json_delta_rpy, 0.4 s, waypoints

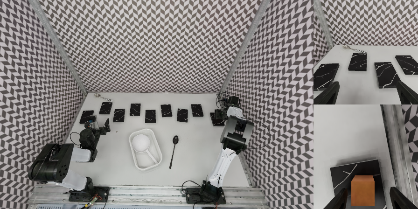R 489 -503 34, 43 -7 -90, -16 -99 -1, 65. L 384 312 124, 99 3 -14, 3 -100 1, 92. Camera -104 -59 890, 63 2 -78, 2 -100 -1

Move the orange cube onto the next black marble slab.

{"right": {"position": {"x": 5.7, "y": 1.2, "z": 1.2}, "rotation": {"roll": -0.4, "pitch": -0.9, "yaw": -0.2}}}
